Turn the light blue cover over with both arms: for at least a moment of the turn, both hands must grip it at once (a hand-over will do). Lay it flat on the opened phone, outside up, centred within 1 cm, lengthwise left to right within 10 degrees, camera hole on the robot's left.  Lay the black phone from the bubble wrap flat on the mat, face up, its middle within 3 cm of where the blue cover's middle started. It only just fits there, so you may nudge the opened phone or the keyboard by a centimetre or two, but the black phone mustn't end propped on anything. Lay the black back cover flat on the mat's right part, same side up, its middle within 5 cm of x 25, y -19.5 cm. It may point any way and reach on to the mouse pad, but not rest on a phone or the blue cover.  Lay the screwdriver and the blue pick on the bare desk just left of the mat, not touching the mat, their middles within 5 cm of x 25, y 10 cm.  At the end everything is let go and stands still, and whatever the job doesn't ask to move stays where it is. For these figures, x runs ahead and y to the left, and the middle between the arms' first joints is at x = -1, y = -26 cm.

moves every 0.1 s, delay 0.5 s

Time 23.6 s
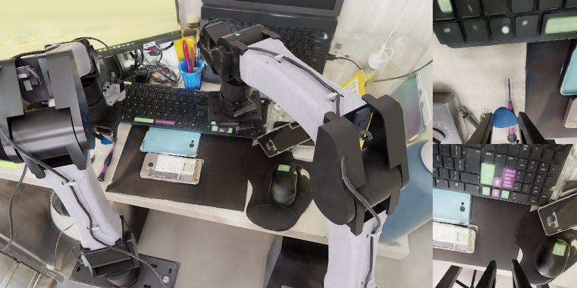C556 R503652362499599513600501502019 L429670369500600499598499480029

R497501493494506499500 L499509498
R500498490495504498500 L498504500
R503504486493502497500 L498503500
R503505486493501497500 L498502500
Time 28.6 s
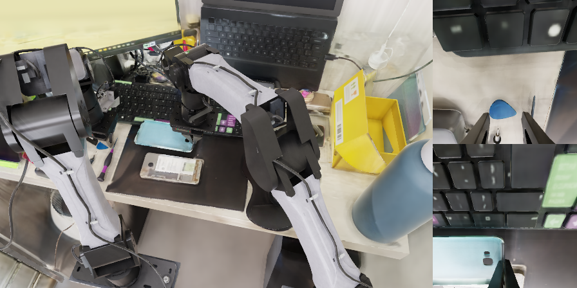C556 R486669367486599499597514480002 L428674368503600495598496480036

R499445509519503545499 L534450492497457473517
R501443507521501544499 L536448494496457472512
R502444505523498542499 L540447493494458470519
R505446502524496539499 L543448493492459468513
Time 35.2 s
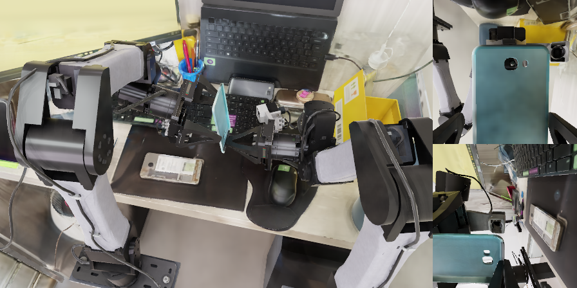C556 R504648352403512519511599495002 L503631352595525483517501598091

R501501502 L499502501501500501491
R501501502 L499502501501501501491
R501501502 L499501501501500501491
R501501501 L499501501
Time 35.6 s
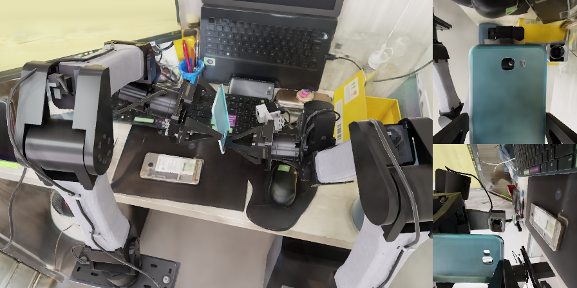C556 R504648352402511518511599496002 L503630352596524483517500599076

hold
hold
hold
hold
hold
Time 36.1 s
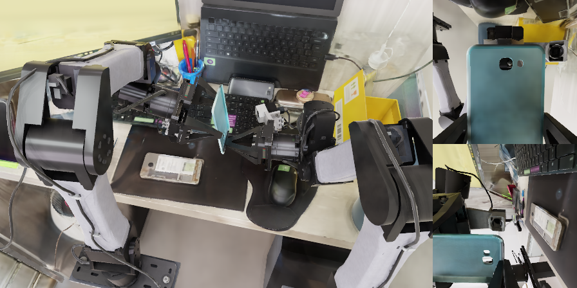C556 R504648352402511518511599496002 L503630352596524483517499599076

R501501501499501500514
R501501500499501501513
R501500500499500501510
L501497501
R500501497 L501496501
R499501497 L501495501
R508501495501501499500 L501495501
R517501494502505498500 L501496501
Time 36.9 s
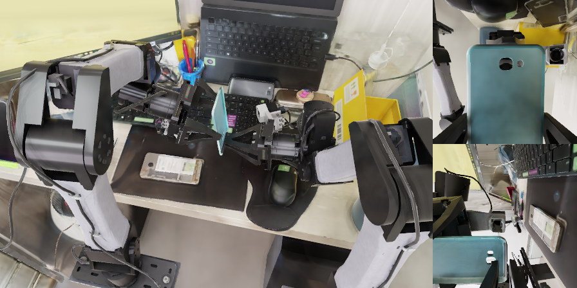C556 R504648353403512520511599496014 L503632352595527483518499598076

R524504496508508491500 L501496501
R528505501513510484500 L501497501
R526508508518509478500 L494505495495501509490
R524513511519508473500 L487513490491503520490
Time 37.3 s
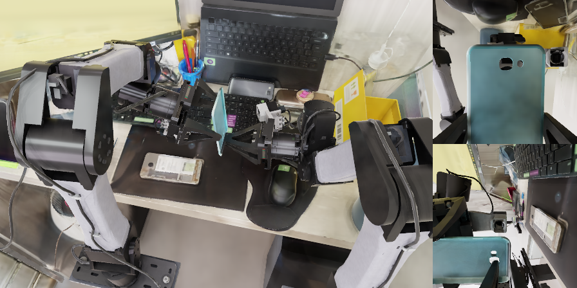C556 R504648353403512520511599496014 L503632352595528483518499598076

R523515514519505470500 L476520487488504535490
R524511515520503468500 L467525485486505547490
R526509514519499466500 L463527486488506553490
R527509512518496465500 L461527487490506555490
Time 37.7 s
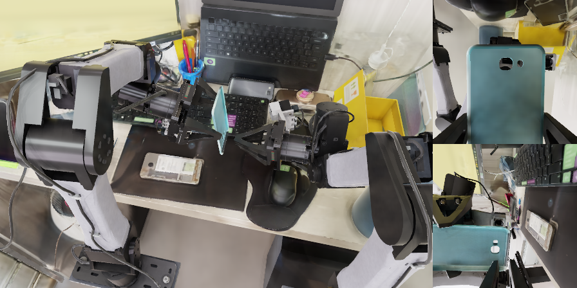C556 R511646352406517530520598507014 L503631352595526483518499598076

R528510510517492463512 L463528488494507555490
R528511507515489463512 L465529490497508555490
R528512504514485462519 L467530494503509555490
R529513503512482462513 L468531500507508554490
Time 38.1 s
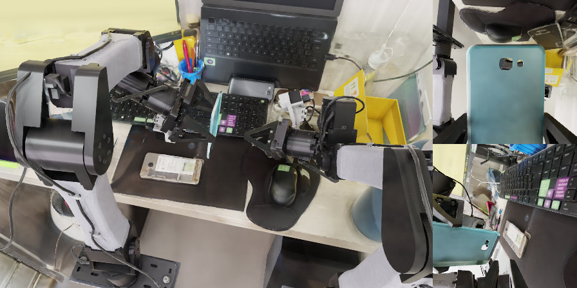C556 R517648357415535539546585525014 L497636352581554478519511597076

R529517501509478462519 L471533505513508553490
R529522499505476463512 L473532513519508551490
R529526496502472463519 L479534518526508547490
R528526493501469464513 L482536519531508544490
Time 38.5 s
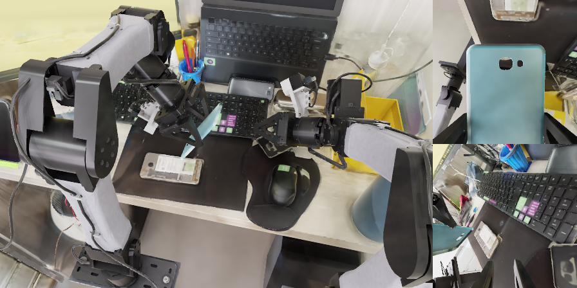C556 R524648363427553543568559544031 L492641351547584473521519596076

R527525492499465466518 L484538513531509539490
R526524491497463467512 L487533513533510534490
R524524489495460469518 L487524508525508526490
R521524486494457470512 L486516503518507519490
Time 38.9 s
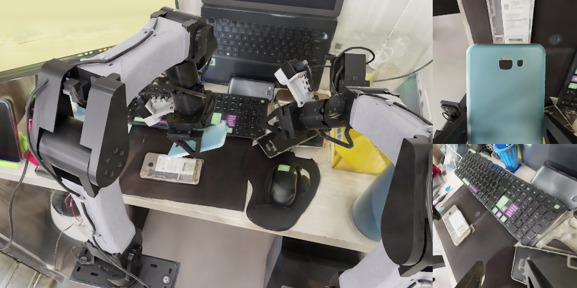C556 R530648367440570539572525565055 L491649351506599484526514595076

R518524484491455473510 L486506506513503513490
R515524482489453475505 L486502507510501510490
R512524481488452477500 L488498509509501508490
R510524479486452479500 L488497508508501508490
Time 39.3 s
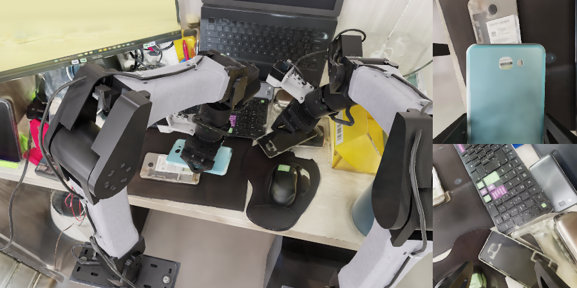C556 R538652371455585529552499585078 L491662347475597505537505593076

R508521480486455482500 L487497506507501508490
R506519483486458484500 L487497506506501508490
R503513484488470488500 L489497505506501507490
R501508486489480492500 L491497505505501505490
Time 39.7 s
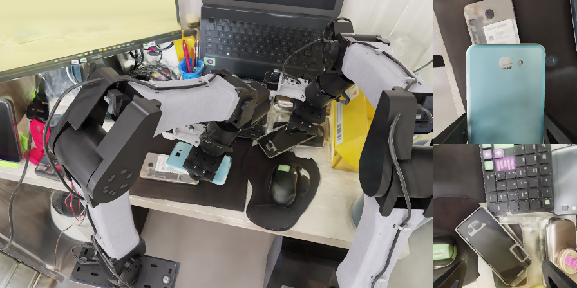C556 R543656374470594515514489598088 L490664347471595511539502592076

R501506483489488495500 L494497504504501504490
R501507482489492497500 L497497503502500502490
R501510480488494497500 L499498502
R501511479488496498500
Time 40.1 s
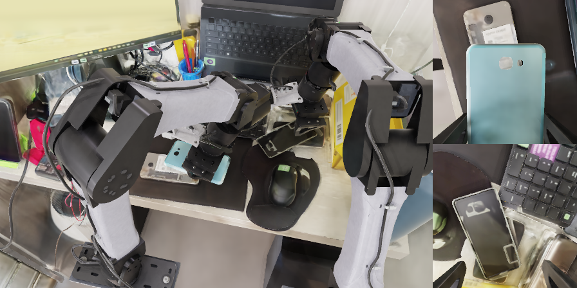C556 R544660376483598505475491596088 L489664348467594513539500592076

R501511480488496498500
R500510480488496498500
R500509481489497498500
R500505484491498499500
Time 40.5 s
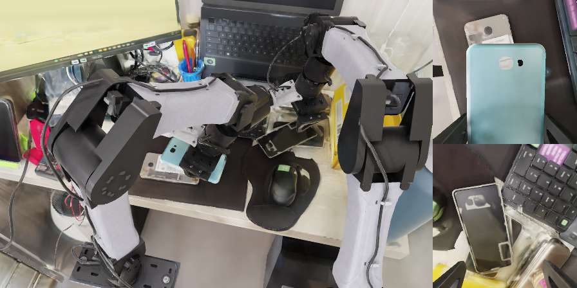C556 R544659377485599505468491594088 L487663349464592517539499592076

R500501487494499499500
R501499492496500500500
R501499495
R500499498
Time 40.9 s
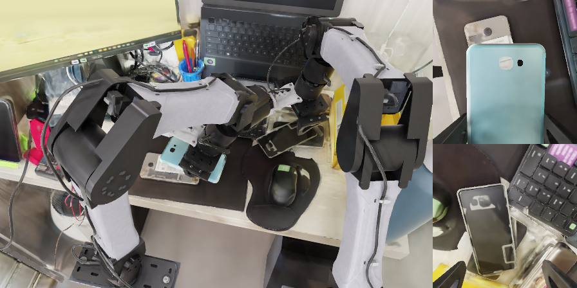C556 R544661375486599499466496594088 L487663349464592517539499592076

hold
hold
hold
hold
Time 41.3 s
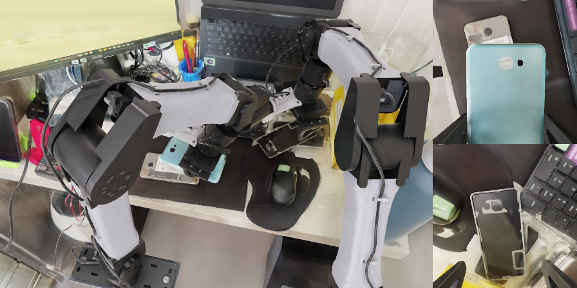C556 R544661372487599494465501594088 L487663349464592517539499592076

hold
hold
hold
hold
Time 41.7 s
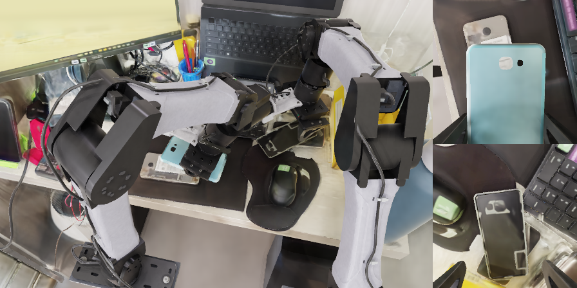C556 R544661371487599493465502594088 L487663349464592517539498592076

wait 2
R498506504502496500500 L494505503501496499490
R497511506504493500500 L488509506502492498490
R495520504504491500500 L475517509502486498490
R493529502503490500500 L463524510502480498490
R493530498501492500500 L463528507502481499490
R495527499501494500500 L470528505502485499490
R497521498501496500500 L483525501501492500490
R498518497500497500500 L490522499500496501490
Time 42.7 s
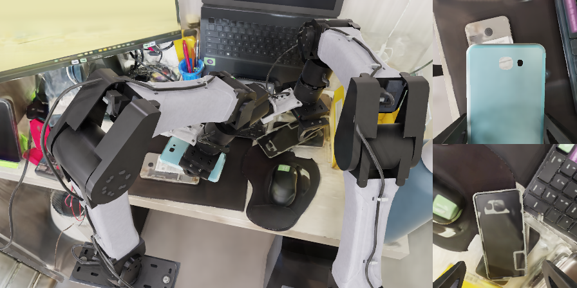C556 R544663372487599495462500593088 L485664350464592515534498594076

R498514497 L495518498
R498511498 L496514498
R498509498 L496512498
R498508498 L496511498
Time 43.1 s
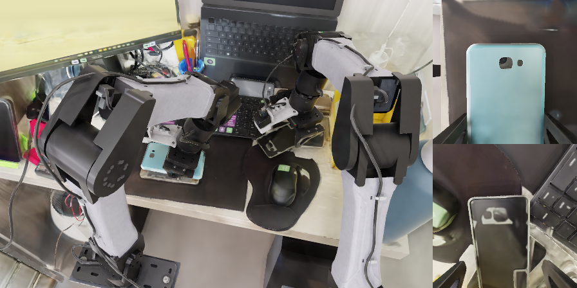C556 R543670371487599493457501590088 L474670351462592508518498598076

R498508497 L496511498
R498507498 L496511497
R499504499 L496509498
L497505500
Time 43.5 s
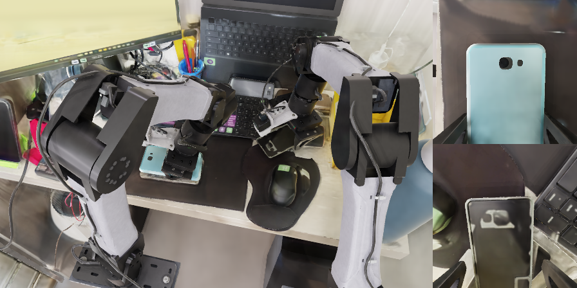C556 R543671371487599493457501590088 L474672352462592508517499599076

L499501502
L499500502
hold
hold
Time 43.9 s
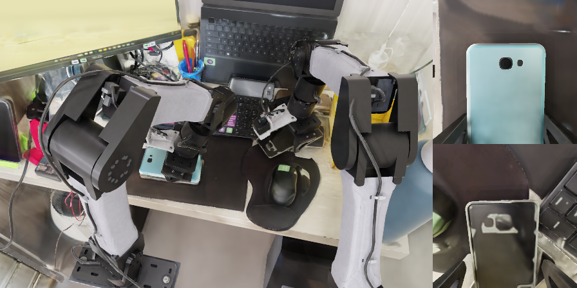C556 R542673370487599492455501590088 L473674351461592507517500599076

R500499499500501499468 L499501500
R500499499500501499468 L499503500
R500499500500501499482 L499504500
R501499500500500500489 L499505500
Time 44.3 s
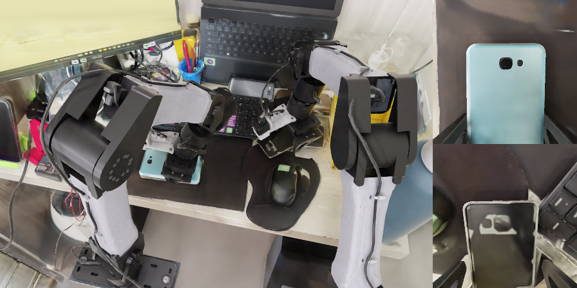C556 R542673370487599493455501589088 L473674351461592507516499599076

R501499500500500500489 L499503500
R500499500500500500489 L499502500
L499501500500500500517
L499500499500500500517
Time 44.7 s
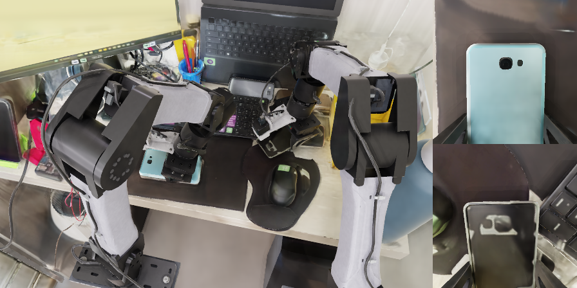C556 R542673370487599493455501589067 L473675351461592507516499599076

L499500499500500500513
hold
hold
hold
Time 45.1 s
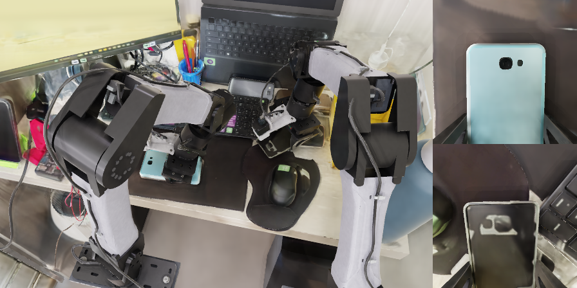C556 R542673370487599493455501589067 L473676351461592507516499599079

L500500497
L499500494500501500500
L499499490
L500497489
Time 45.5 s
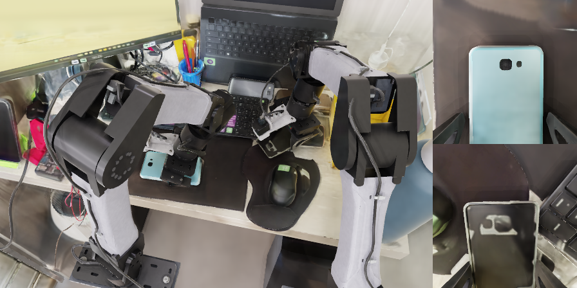C556 R542673370487599493455501589067 L473676351461592507516499599091

L501496489
L501496487
L503495491
L504495493
L504496496
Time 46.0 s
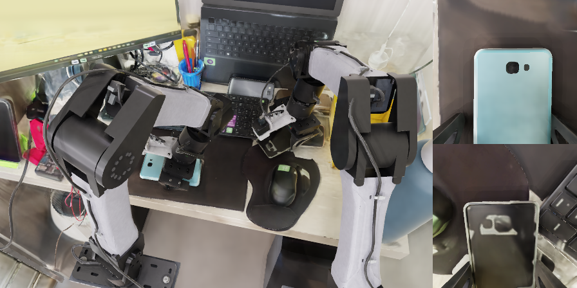C556 R542673370487599493455501589067 L471677349460592506515500599091

L504496496
L504495496
L504495496
L504496497
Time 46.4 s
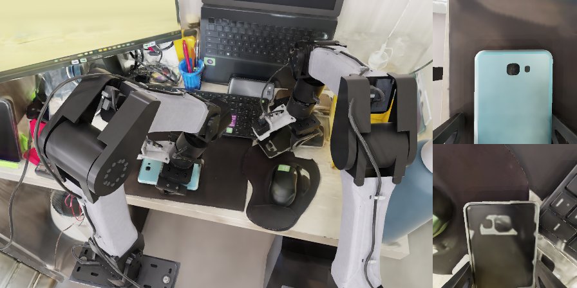C556 R542673370487599493455501589067 L470677346460591506515500599091

L502497498
L501499497
L500499498
L500499498
hold
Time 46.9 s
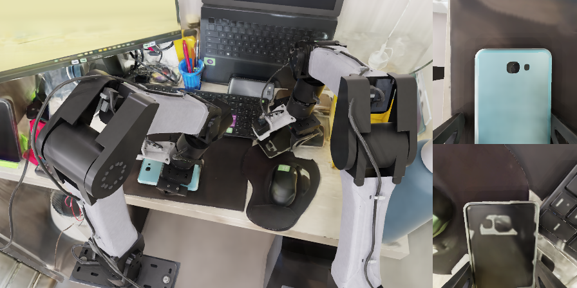C556 R542673370487599493455501589067 L471676346461592508516498599091

hold
hold
R501495496498501500490 L501499505
R501491492497500500490 L502499510
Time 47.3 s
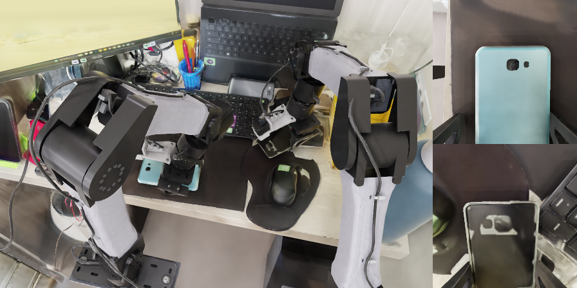C556 R542673370487599493455501589067 L471676346461592508516498599091

R501477492497502499490 L502495511
R500464494498504500490 L502492511
R495455500501514500490 L499481504497503501500
R491451503505524500490 L495469498495504502500
R483459500506535501490 L495461500493512499500
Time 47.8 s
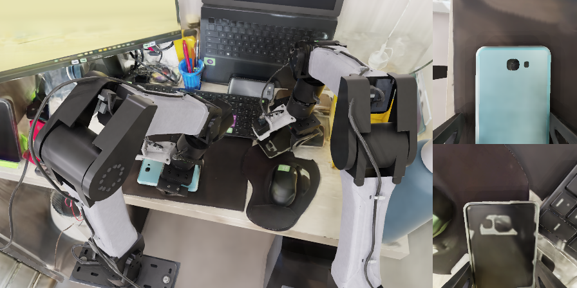C556 R542673369487599492455502589067 L471676345461592507516499599091

R477466499508543501490 L496459502492519496500
R475477493506547502490 L492464503490527493500
R474488492505549503490 L488470502488533492500
R476494495505550503490 L484474502488534491500
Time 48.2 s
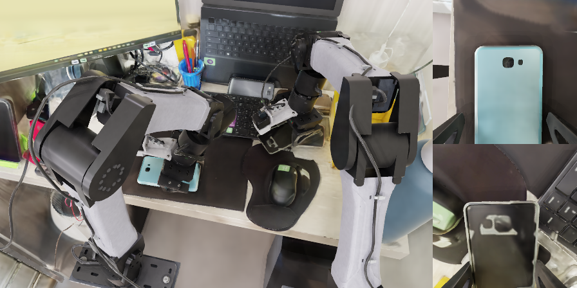C556 R542666369488599491463504593067 L472672346461592506517501599091

R477494497506550502490 L482475503490534491500
R477492498507550502490 L480476505493533491500
R477490499508550501490 L477477505495532491500
R478490499508550501490 L473477506497530491500
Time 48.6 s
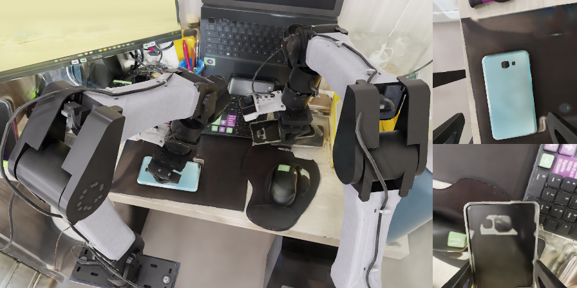C556 R534660365487599497500503600067 L470660345467594506536507593091

R479491499508550501490 L470478508499528491500
R479492497508550501490 L466479510502526492500
R480493497508551501490 L463479511504525493500
R479493496508551501490 L458480512506523495500
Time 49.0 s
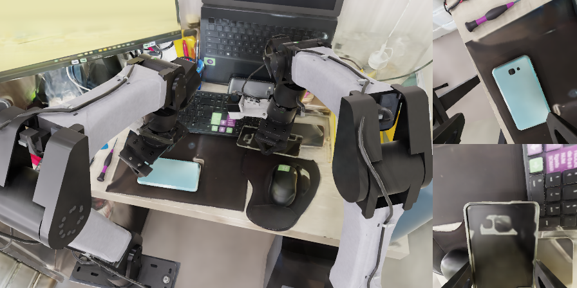C556 R527662359489599500542505591067 L462653344477597504560511579091

R480493497508551500490 L454480514508522496500
R480493497509551500490 L449481514509519498500
R480493497509551500490 L445481514511517500500
R479494497510550501490 L452483514511511502500
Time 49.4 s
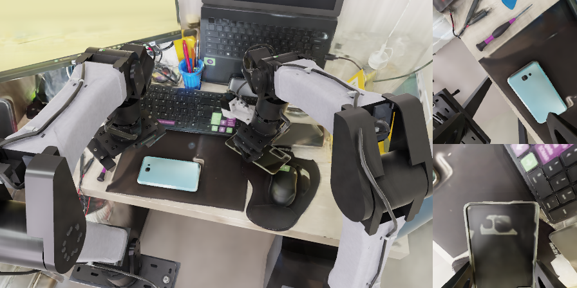C556 R520663353493600502576504565067 L450648342486599504574508566091

R478495499510549502490 L461485514511506503500
R478503501510540502490 L475489518510505503500
R478511504510531503490 L483491520509504503500
R484520509509521503490 L488492521509504503500
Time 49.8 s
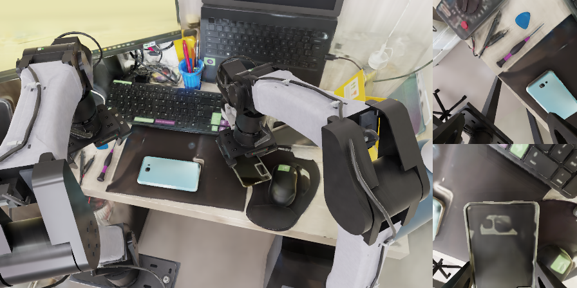C556 R512664348500600505596499527067 L434644341491599507581503559091

R491529512508514502490 L489492521509503503500
R497533512506509501490 L488492521508502503500
R499532511506506500490 L488492521508501503500
R500524510505504500490 L489494518507501503500
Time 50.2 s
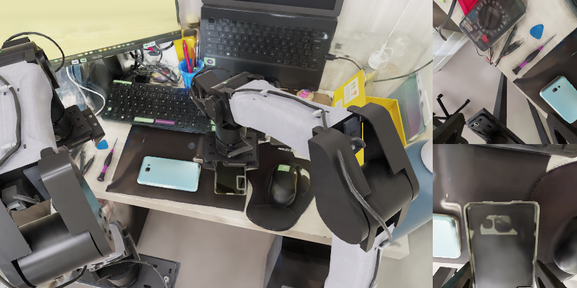C556 R505664344502600508600498491067 L427642339491599509582502557091

R501518508505503499490 L492498514506500502500
R501512509505503500490 L495499509504500502500
R501508509505503500490 L497500506
R500507509505503500490 L498500503
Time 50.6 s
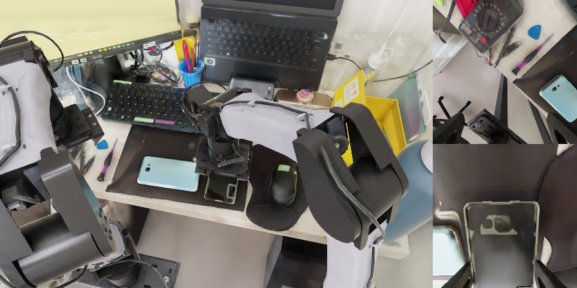C556 R504672343503600508598498482067 L426641341491599511583501555091

R501506508505502500490
R501506508504502499490
R501506508504502499490
R500504508504502500490
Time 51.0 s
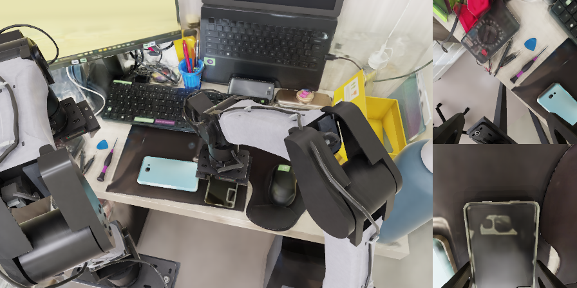C556 R504675343503600509598499481067 L424640344489598516584500555091

R500503506503502500490
R501503503
R501502501
R501501500
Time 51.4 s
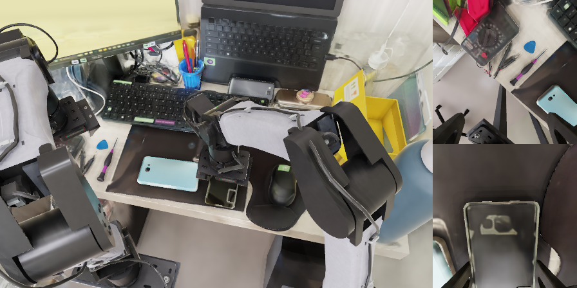C556 R504676344504599510598498481067 L424640345489598517584500555091

R501501499
R502501498
R501501498
R501501498
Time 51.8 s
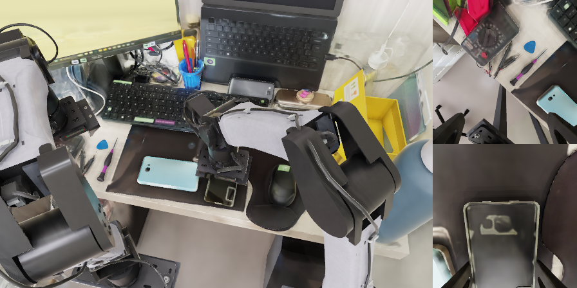C556 R504677345503599513598499479067 L424640345489598517584500555091

hold
R501501499499500500514
R500501499499500500513
R500500499500500500510
R499498500
R499498501
R500498501
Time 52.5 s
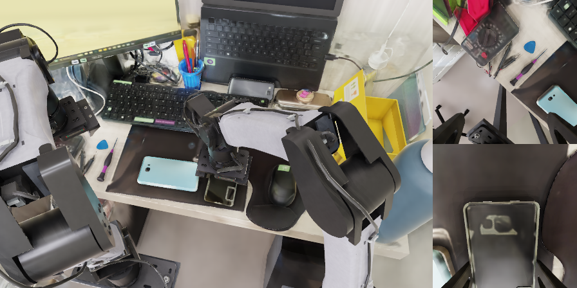C556 R504677345503599513598499479069 L424640345489598517584500555091

R500494500
R500490500
R502479496498497499500
R505469492497495498500
R506461494495484498500
R504454499496474499500
R505452506497465502500
R509453509496461503500
R517457512496461504500
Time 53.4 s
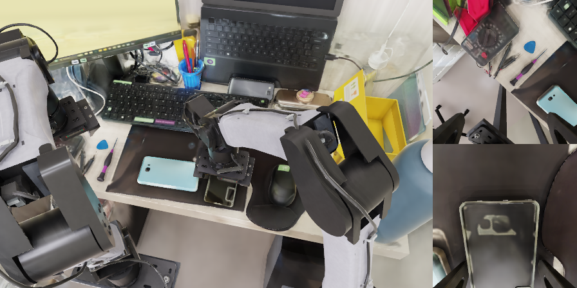C556 R504677345505599512598498479079 L424640345489598517584500555091

R521460514496462505500
R525463516496463506500
R527464519497464507500
R530467522498464508506
